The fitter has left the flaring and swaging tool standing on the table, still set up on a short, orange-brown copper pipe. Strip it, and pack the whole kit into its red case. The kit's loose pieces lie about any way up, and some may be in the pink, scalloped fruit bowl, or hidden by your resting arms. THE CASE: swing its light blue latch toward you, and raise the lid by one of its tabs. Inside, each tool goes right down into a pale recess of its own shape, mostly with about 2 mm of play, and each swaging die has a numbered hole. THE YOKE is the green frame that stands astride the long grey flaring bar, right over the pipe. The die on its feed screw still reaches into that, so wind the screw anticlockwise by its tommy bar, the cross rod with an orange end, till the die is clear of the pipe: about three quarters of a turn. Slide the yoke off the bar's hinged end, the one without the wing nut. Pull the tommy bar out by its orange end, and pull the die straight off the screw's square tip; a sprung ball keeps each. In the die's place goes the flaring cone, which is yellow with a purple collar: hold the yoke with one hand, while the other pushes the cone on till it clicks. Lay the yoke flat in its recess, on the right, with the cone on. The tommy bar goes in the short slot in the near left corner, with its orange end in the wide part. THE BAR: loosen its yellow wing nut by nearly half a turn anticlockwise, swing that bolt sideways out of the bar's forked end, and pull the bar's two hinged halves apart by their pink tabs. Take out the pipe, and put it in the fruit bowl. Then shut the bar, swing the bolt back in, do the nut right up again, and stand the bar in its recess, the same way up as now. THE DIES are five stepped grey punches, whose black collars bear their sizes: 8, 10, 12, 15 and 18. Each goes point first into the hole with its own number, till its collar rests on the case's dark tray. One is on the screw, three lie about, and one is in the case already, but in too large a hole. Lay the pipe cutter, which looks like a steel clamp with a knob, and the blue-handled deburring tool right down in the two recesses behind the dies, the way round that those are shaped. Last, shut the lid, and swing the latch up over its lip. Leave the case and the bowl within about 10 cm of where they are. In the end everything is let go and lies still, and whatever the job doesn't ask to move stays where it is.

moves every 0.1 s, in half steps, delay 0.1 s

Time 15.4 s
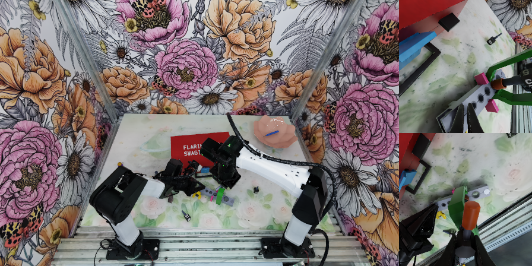C550 R527680336500600500579500439022 L509710347585552513545444431004

R500500502500360498490 L483536490488494513500
R498500502500358498490 L483536490488494513500
R498500504500366498490 L483536490488494513500
R498500504500376498490 L483536490488494515500
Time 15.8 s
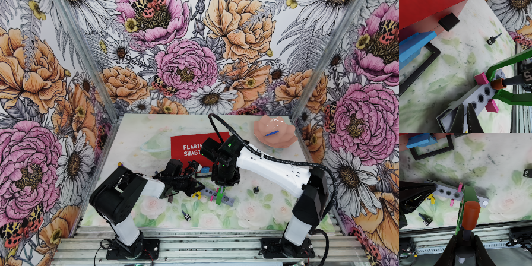C550 R528680335500600500600500497022 L509710347585552513545444431004

R498500504500412498490 L481538488486494515500
R498500504500444500490 L481538488486494515500
R496502504500472500490 L483536490488494513500
R496502504500486500490 L483536490488494513500
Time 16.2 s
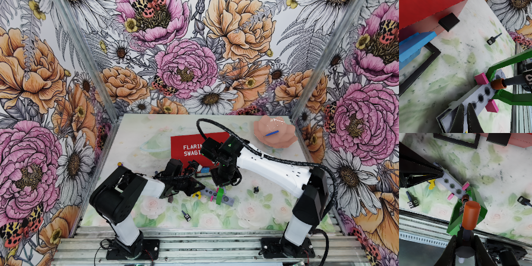C550 R528679335501600500593499536022 L509710347585552513545444431004

R496502504500498500490 L483536490488494513500
R496502504500506500490 L483536490488494513500
R496502504 L483536488488494515500
R496502504 L481538488486494515500
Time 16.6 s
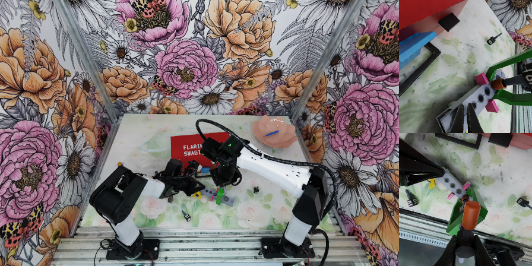C550 R528679335501600500593499537022 L509710347585552513545444431004

R496502504 L481538488486494515500
R496502504 L483536490488494513500
R496502504 L483536490488494513500
R496502504 L483536490488494513500
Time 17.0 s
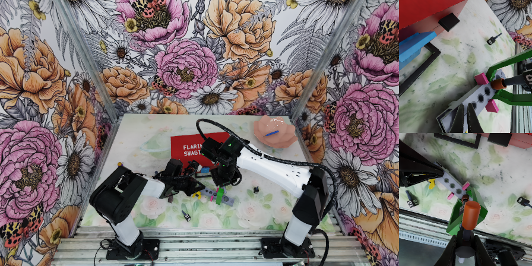C550 R528679335501600500593499536022 L509710347585552513545444431004

R496502504 L483536490488494515500
R496502504 L483536488488494515500
R500498502498506498490 L483536490488494513500
R504494500499510494490 L483536490488494513500
R514494498499510494490 L483536490488494513500
R525494495498508496490 L481536490488494515500
R542494487498506496490 L481538488486494515500
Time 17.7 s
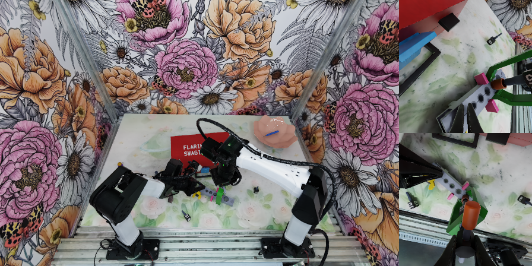C550 R528679335501600500594499533022 L509710347585552513545444431004

R557494478498504496490 L483536490488494513500
R570494472497502494490 L483536490488494513500
R578494469495502489490 L483536490488494513500
R576494468495500489490 L483536490488494515500
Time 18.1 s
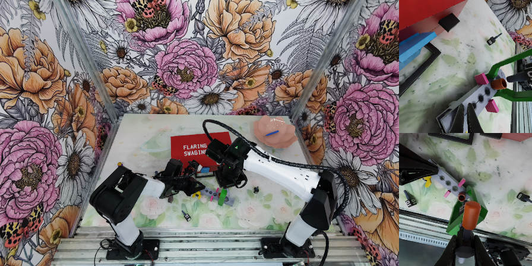C550 R532679333499600501595501531022 L509710347585552513545444430004

R570494470495498489490 L481536488488494515500
R563494473497498490490 L483536490488494513500
R551494480497498490490 L483536490488494513500
R546494481497498490490 L483536490488494513500
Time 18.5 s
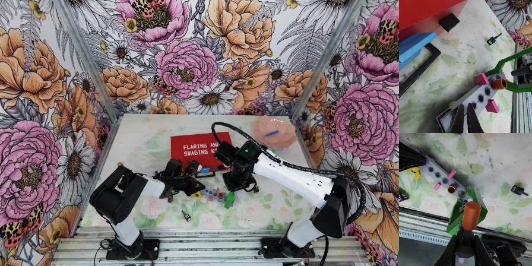C550 R539679331499600501595501531022 L509710347585551513545444430004

R544494483495498489490 L481536488486494515500
R548494481495498489490 L481536488486494515500
R549494479495498489490 L483536488488494515500
R549494479497498490490 L483536490488494513500
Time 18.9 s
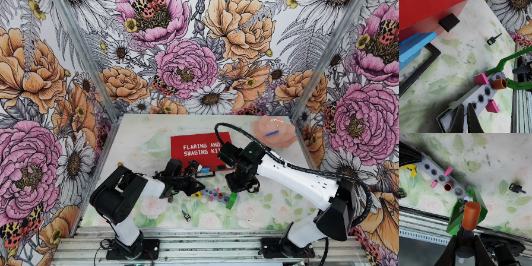C550 R541679330498600501595501531022 L509710347585551513545444430004

R549494479495498489490 L483536490488494513500
R542494481495498489490 L483536490488494513500
R536494484495498489490 L481536488486494515500
R534494486497498490490 L481536488486494515500
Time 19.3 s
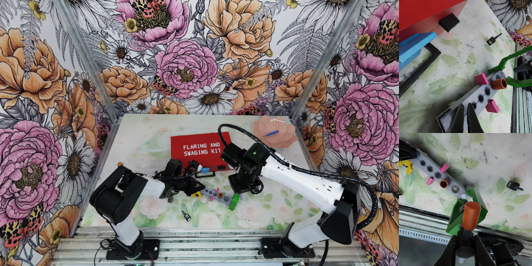C550 R544679329498600501595501531022 L509710347585551513545444430004

R534494486497498490490 L481536488488494515500
R534494486497498490490 L483536490488494513500
R532494485495500489490 L483536490488494513500
R528494487497500490490 L483536490488494513500
